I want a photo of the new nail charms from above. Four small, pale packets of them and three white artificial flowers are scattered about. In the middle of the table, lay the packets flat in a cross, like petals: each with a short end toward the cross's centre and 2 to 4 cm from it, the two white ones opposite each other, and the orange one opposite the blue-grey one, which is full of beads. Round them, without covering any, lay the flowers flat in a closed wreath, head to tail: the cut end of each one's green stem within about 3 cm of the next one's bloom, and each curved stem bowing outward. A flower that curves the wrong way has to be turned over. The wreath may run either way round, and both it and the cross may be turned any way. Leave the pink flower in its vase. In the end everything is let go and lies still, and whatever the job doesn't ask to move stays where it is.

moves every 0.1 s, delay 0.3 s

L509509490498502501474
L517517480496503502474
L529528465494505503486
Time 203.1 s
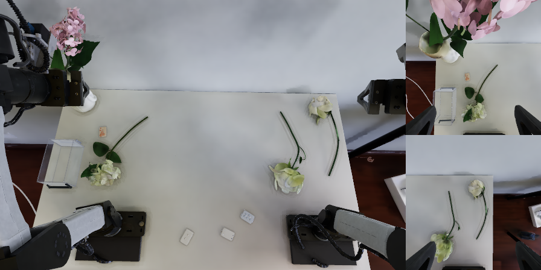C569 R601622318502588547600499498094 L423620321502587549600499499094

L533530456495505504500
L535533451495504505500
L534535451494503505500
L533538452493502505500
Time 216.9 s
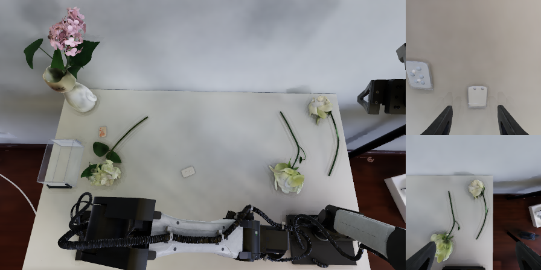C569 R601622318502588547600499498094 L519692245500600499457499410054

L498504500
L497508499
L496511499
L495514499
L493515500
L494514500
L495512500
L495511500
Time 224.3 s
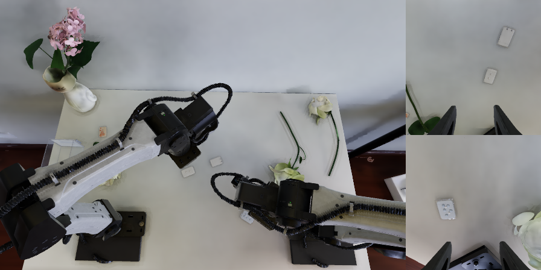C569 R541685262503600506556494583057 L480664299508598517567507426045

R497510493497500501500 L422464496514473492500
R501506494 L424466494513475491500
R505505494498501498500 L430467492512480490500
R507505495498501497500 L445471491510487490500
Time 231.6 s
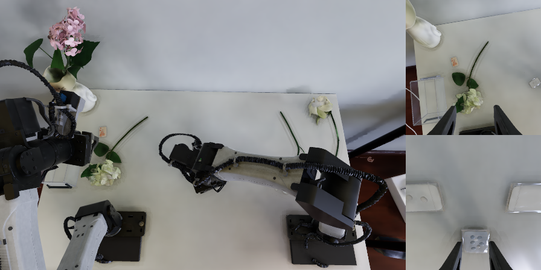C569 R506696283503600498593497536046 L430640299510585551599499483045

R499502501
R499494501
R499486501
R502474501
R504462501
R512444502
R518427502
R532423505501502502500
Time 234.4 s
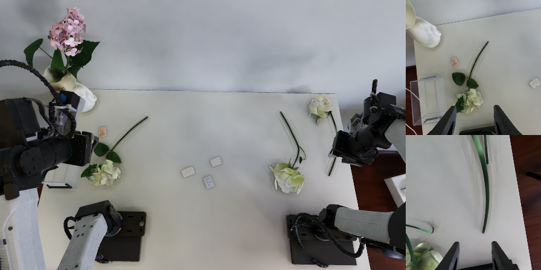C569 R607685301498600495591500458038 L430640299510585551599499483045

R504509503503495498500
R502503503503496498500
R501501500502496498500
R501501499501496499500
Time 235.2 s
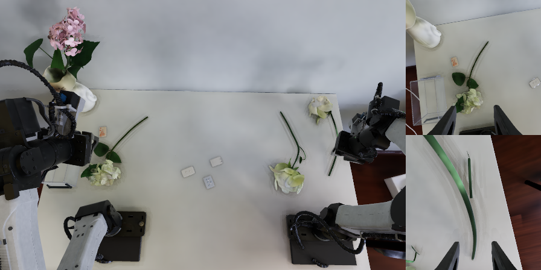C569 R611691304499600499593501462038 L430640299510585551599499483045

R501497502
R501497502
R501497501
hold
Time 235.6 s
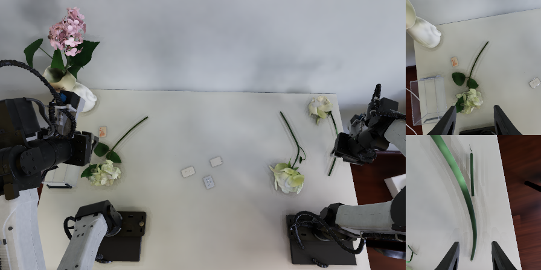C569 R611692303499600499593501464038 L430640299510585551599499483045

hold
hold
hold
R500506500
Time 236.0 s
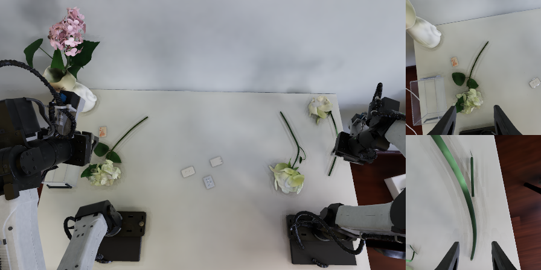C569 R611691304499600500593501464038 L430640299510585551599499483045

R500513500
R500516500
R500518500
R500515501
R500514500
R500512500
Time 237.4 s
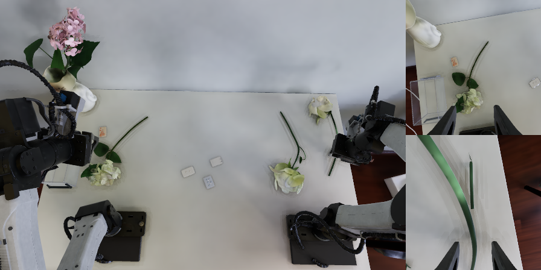C569 R611695304500600502593501464038 L430640299510585551599499483045

R500503499
R500502499
R500501499
R500501499499500500461
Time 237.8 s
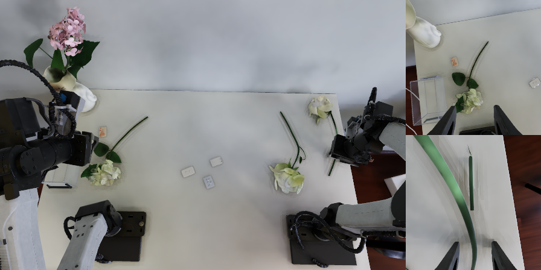C569 R611697304499600500593501464038 L430640299510585551599499483045

R500501499499500500461
R499501500499500500484
hold
hold
hold
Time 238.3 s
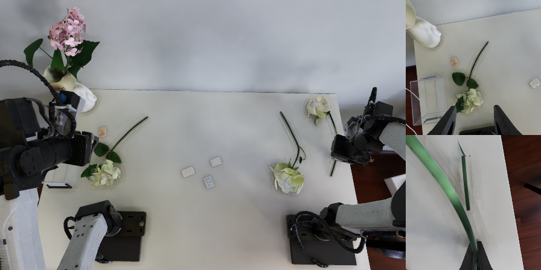C569 R611697304500600500593500464004 L430640299510585551599499483045

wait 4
R497490499
R494478500500500500496
R479463500500496500496
R465450502501492500496
R445445502502487500496
R433448498501485501496
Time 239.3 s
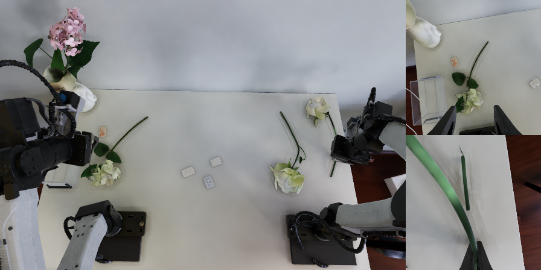C569 R609695303499600497594500466004 L430640299510585551599499483045

R424455492499484502496
R423458490498485502496
R423458491499485502496
R423456492500486502496
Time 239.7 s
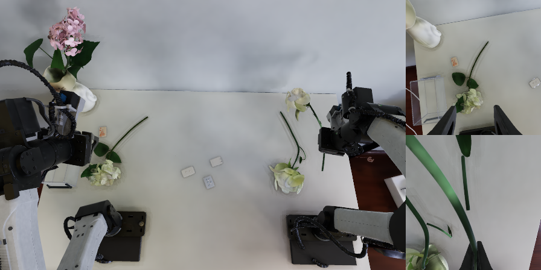C569 R589682306500600500599500488004 L430640299510585551599499483045

R425460492499486503496
R426465491497487502496
R437482491496490501496
R445495491497492501496
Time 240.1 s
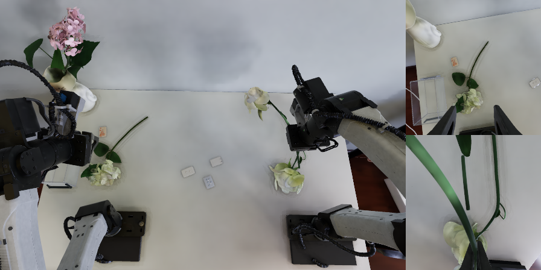C569 R562670306499600502599500513004 L430640299510585551599499483045

R460519491497498501496
R467534494498501502496
R469545499500503504496
R469553500501503504496
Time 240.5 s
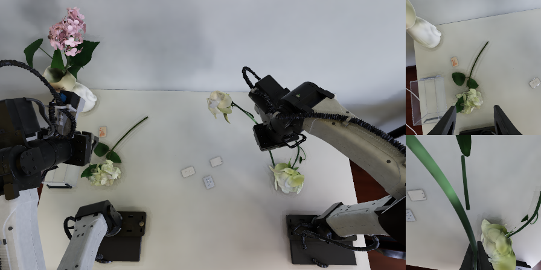C569 R544669304502600498596499528004 L430640299510585551599499483045

R469550502502503505496
R469545504503503506496
R476531505503503507496
R481521505503503507496
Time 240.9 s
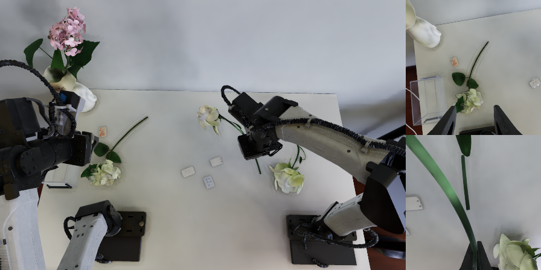C569 R538686302505600496596497528004 L430640299510585551599499483045

R486510503502502506496
R489503501501502505496
R491501499500501504496
R493500497500501504496
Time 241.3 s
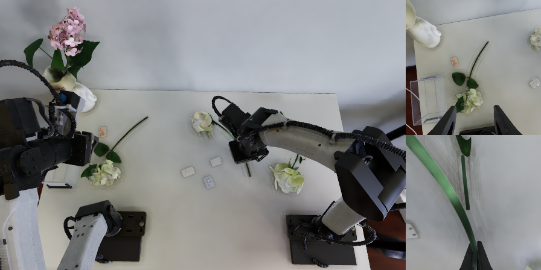C569 R534695304502600498596498526004 L430640299510585551599499483045

R494500496499501503496
R495500496499501503496
R495499497
R496498498
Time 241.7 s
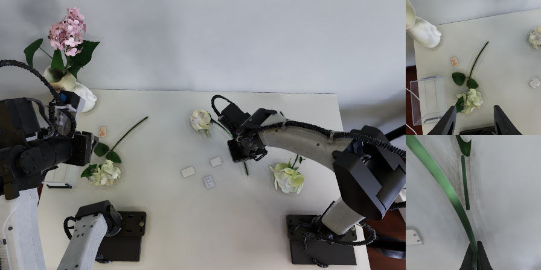C569 R533696304501600499597500526004 L430640299510585551599499483045

R498498499
R499498499
hold
hold
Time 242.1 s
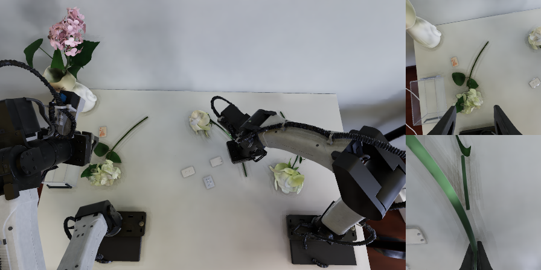C569 R532696303499600498597502525004 L430640299510585551599499483045

R500498501
R500497501
R500498501
R500498501
R500498501
R500498501
R500498501
R500498501
R499498501
R499498501
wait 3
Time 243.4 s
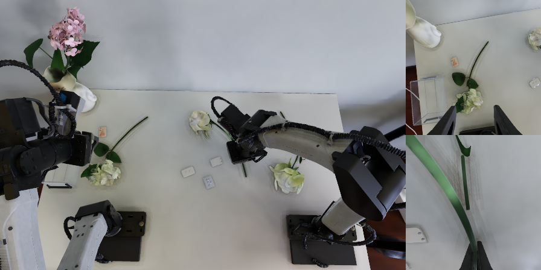C569 R532696303498600498597502525004 L430640299510585551599499483045

R500500501
hold
R500500500500500500523
R500500500500500500523
R500500500500500500517
R500501500
hold
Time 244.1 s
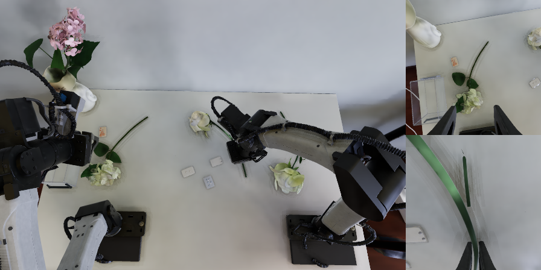C569 R532696303498600498597502525025 L430640299510585551599499483045

hold
R500494500
R500487500
R500475500
R500464500
R504460503501500500500
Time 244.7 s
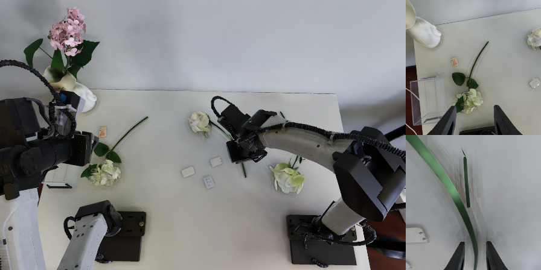C569 R531695303498600499597502525025 L430640299510585551599499483045

R511461503502500499500
R529469510505501498500
R542473520508500498500
R560485535513500498500
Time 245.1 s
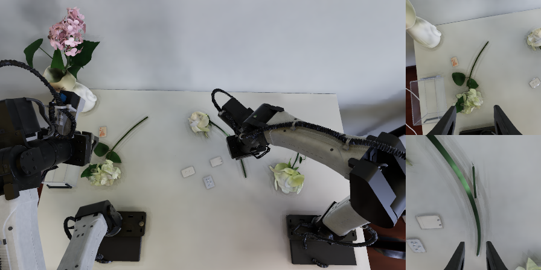C569 R530685305494600502597505525025 L430640299510585551599499483045

R573498540515499497500
R577509544517497497512
R572510551519495498512
R561508553521494499507
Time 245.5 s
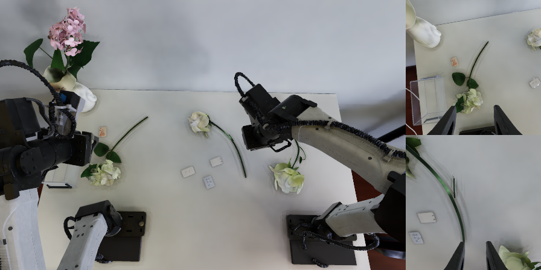C569 R545678312492599512598505521025 L430640299510585551599499483045

R553507553521493500500
R535509542517492500500
R521510534513492500500
R506508523509492501500
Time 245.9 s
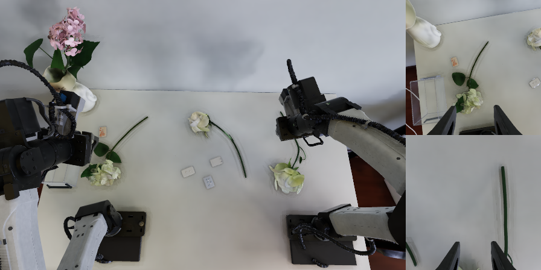C569 R569682324494596526598502518037 L430640299510585551599499483045

R499507515505494501500
R498508509502495501500
R500509506
R500509505
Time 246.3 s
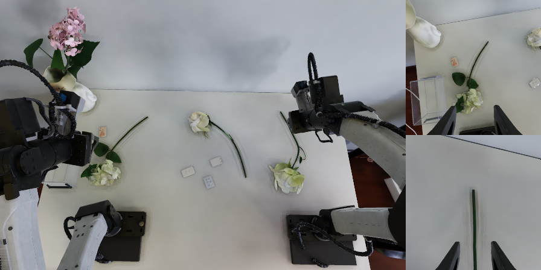C569 R574682331492593536598499522037 L430640299510585551599499483045

R500510504
R500509502
R500506501
hold
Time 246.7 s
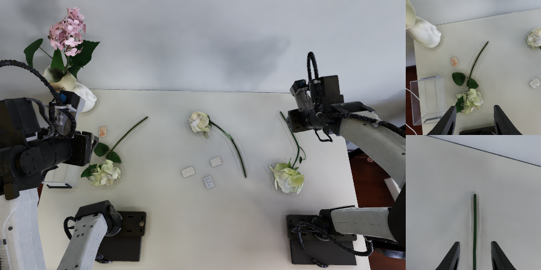C569 R574683332491592537597500524037 L430640299510585551599499483045

hold
hold
hold
hold
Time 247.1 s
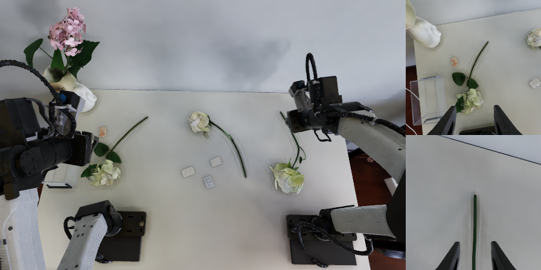C569 R574684333490593537597500525037 L430640299510585551599499483045

R500509502500501500500
R499518504500502499500
R499526505
R499527505
R499519508
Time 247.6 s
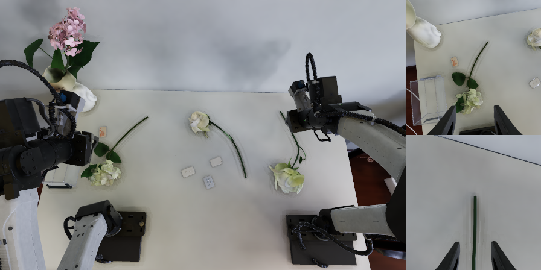C569 R574687333490593536597500525037 L430640299510585551599499483045

R499513509503502500500
R499506509503502500500
R500504506502503500500
R500502503
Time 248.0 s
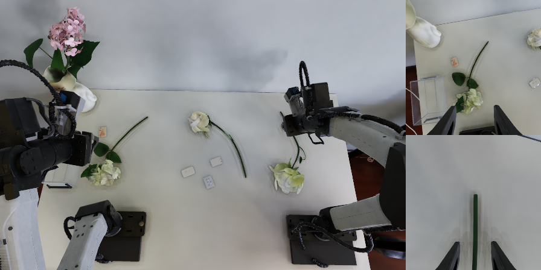C569 R574695333491593534597500525037 L430640299510585551599499483045

hold
R500501500501502500462
R501501499500502499462
R501501499500502499484
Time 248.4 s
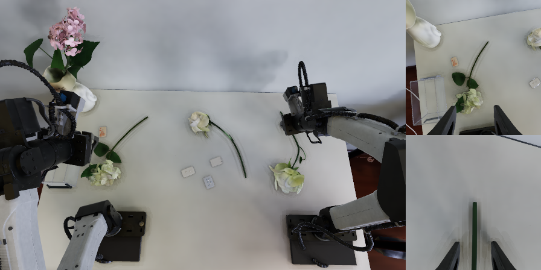C569 R574696335490593536597500525037 L430640299510585551599499483045

hold
hold
hold
hold
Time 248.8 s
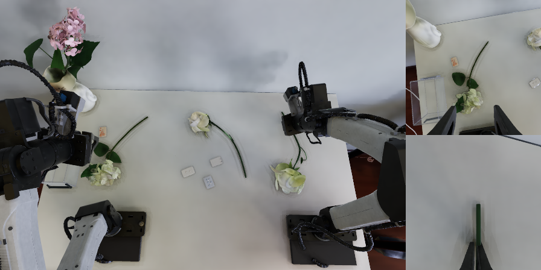C569 R574696335490593536597501524003 L430640299510585551599499483045

hold
hold
hold
hold
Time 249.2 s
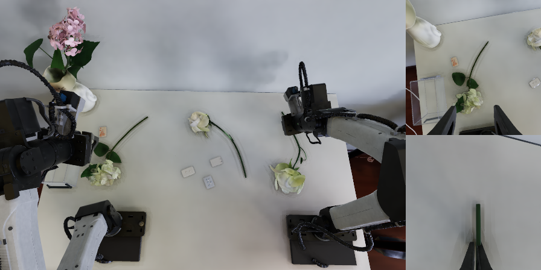C569 R574696335491593536597500523003 L430640299510585551599499483045

hold
R496491498499500503497 L510500499501508500515
R493482496498501505497 L520499499501517499515
R480468490494502514497 L534499498504528499508
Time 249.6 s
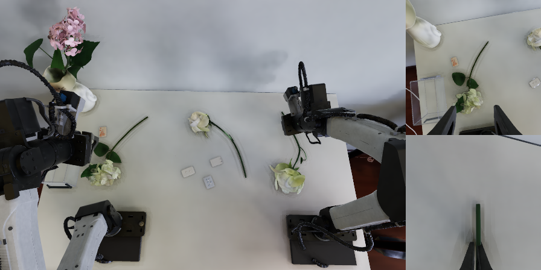C569 R574696335491593537597500523003 L430640299510585551599499483045

R468453485491502522497 L543499496507536497500
R451439481488503533497 L550500495510541496500
R439433475485503540497 L552499496514543496500
R433434466480503544497 L555497498518544495500
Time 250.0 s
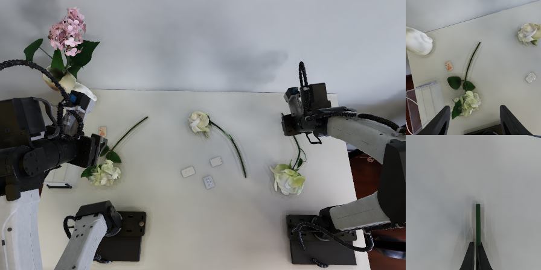C569 R572693333487594532598507521003 L438640299520584550593500463060

R431435461477502546497 L555494500522544495500
R431432459474502547497 L554492501526542494500
R431428460474502548497 L554491502528540493500
R431423462474501548497 L554489503532538492500
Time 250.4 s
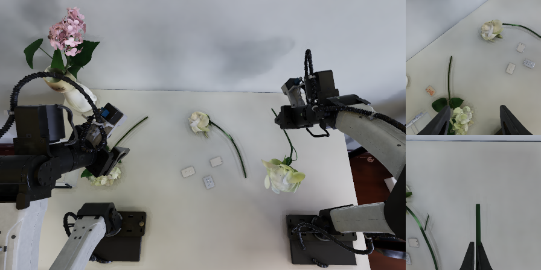C569 R555677328456587523590542514003 L453642297544578545569504427060

R432420463474500548497 L554487504534536491500
R433420465474499548497 L554485505537534491500
R434421468475498549497 L554482505540532490500
R438436470476497546497 L554480505543529489500
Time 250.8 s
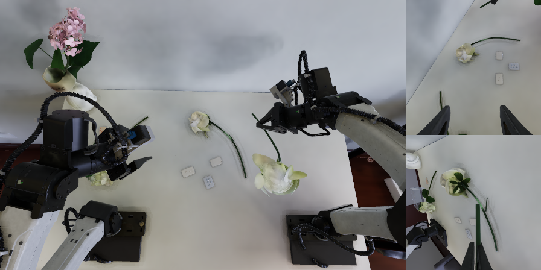C569 R536663318425566506566575495003 L468644295565565540536521409060

R441447474477495543497 L553479505545526487500
R451457484485495535497 L553476506547522486500
R458462491491495529497 L552473508550519485500
R472469495496495521497 L550470510549514484500
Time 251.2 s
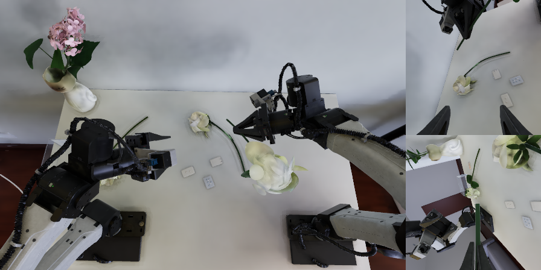C569 R517652308406534496534590471003 L485646294581548533507548413060

R486474497500496515497 L547469513547510484500
R496473500504497511497 L539470514539505486500
R499479498504497508497 L532467515532501486500
R501487497503496505497 L518469513523498488500
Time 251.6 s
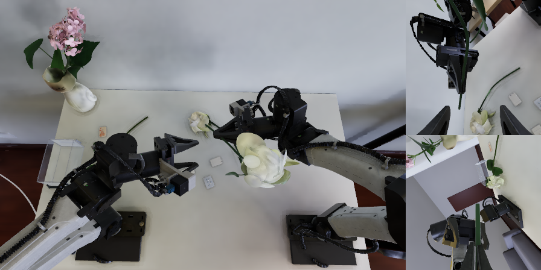C569 R506648307401515492517591461003 L501646292592527527495578437060

R501491496502496503497 L508471510517497489500
R501495497502497502497 L501478507511497492500
R501497498 L500486505507498495500
R501498499 L500491504505498497500
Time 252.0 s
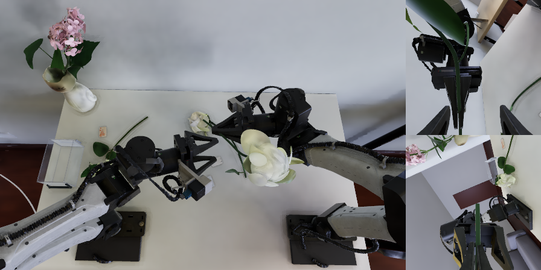C569 R506644307401510492512593464003 L509642295595515528499589455060

L500493504504498497500
L500495504503498498500
L500498503
hold
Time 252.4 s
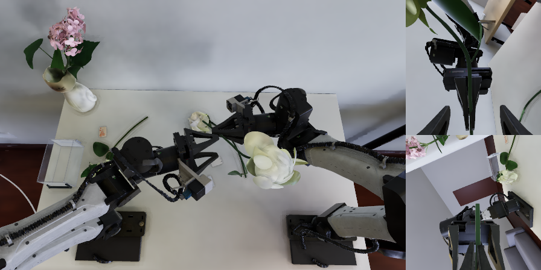C569 R506643306401508489512593465003 L509639295595510529503591459060

hold
hold
hold
L507501502499504499500
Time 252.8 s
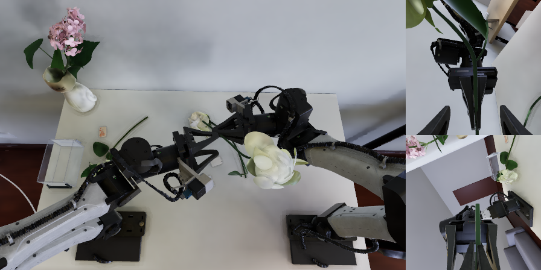C569 R506643306401508489512593465003 L509638296595508531504592461060

L514501503499509497500
L520500504500512495500
L523492503501513493500
L521481501503511491500
L519476501503509491500
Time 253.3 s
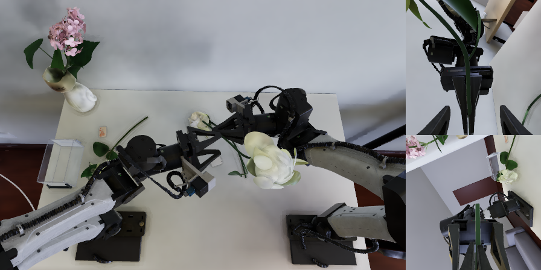C569 R506643306401508489512593465003 L512644298595512527501591458060

L513477501502506493500
R499500498 L510480500501504494500
R499500498 L507483500500503496500
R499500498 L506486500500502497500
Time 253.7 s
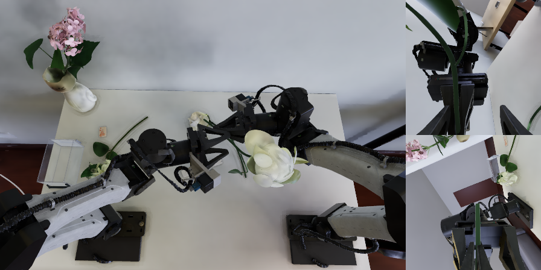C569 R506643307401509491511593465003 L517644299598507520501592460060

R499500498 L505486500500502497460
R499500498 L504488500499502497460
L504488500499502497460
L504492499498502499480
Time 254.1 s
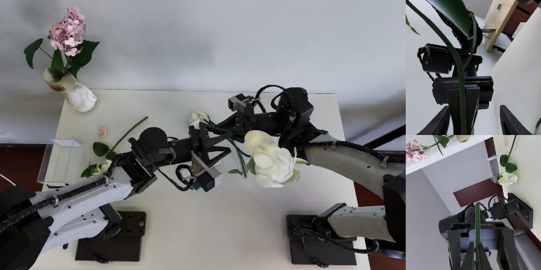C569 R506643307401509491511593465003 L518643299598506520502592460042

R500498501 L503497498498503500493
R499498502 L503499498498503501500
R499498502 L503499498498503501500
R499498502 L503499498498503501500
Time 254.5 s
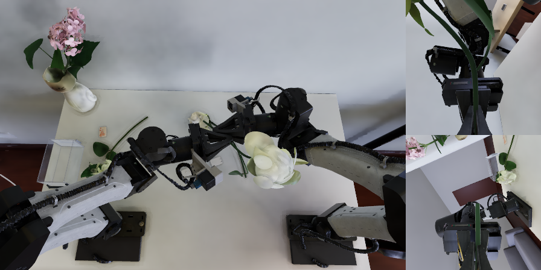C569 R506643306401509490512593465003 L518640300598503520505592462003

R499498502 L503499498498503500498
R499498501 L503499498498502500498
R499498501 L503499498
R499498501 L503499498
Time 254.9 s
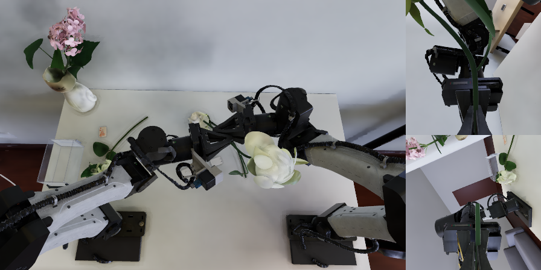C569 R506643306401509490512593465003 L518640300598503520505592461003

R499498501 L503499498
R499498501 L503499498
R499498501 L503499498
R499498501 L503499498
R499498501500501500537 L503499498
R499498501500501500537 L503499498
R499498502500501500525 L502499498
R500498503 L501499498
R500498503
R500498502
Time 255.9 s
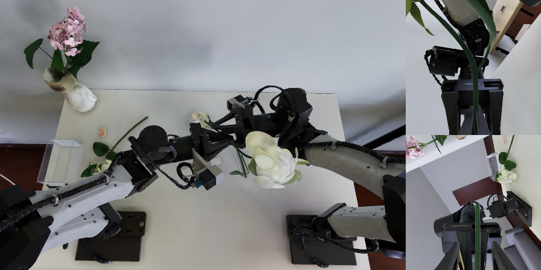C569 R506643306401509489512593465039 L519639300598503519505592460003

R500498502
R500498502
R510498502 L492501499500499501498
R520499503 L484502499500498501498
